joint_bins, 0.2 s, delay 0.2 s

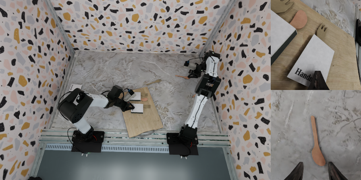R joints -21 149 142 -84 -24 -93, 484 -420 55, 14 39 -91, 95 -32 1, 44. L joints -36 94 32 9 41 -2, 198 22 40, -2 -80 -60, -75 -39 54, 0. Camera -190 14 960, 50 -1 -87, 2 -100 2

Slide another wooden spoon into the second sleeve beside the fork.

128 129 129 128 128 128 125 128 128 128 128 128 128 0
